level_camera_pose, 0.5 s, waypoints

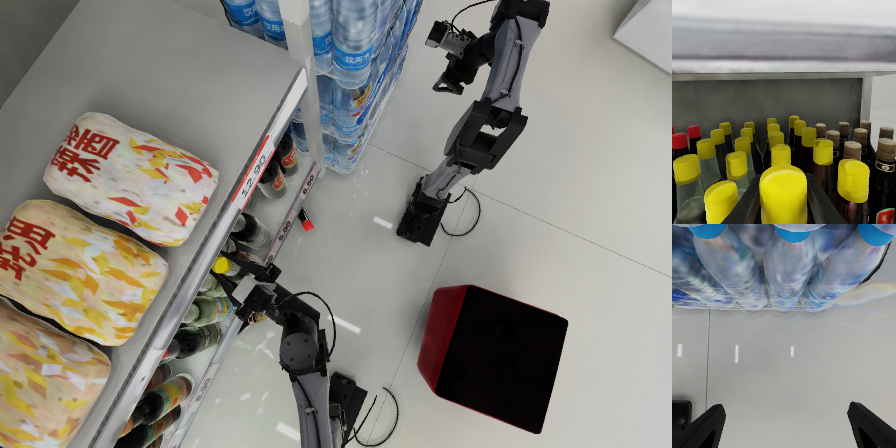R 274 736 538, -40 89 23, 41 -5 91, 92. L -195 551 38, -78 -29 56, 58 2 82, 30. Camera 957, 0 98 19, 100 0 0
R569684384460589523541495591092 L451638259422471556558502582030

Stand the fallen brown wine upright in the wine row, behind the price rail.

L445631261424465555561495579000
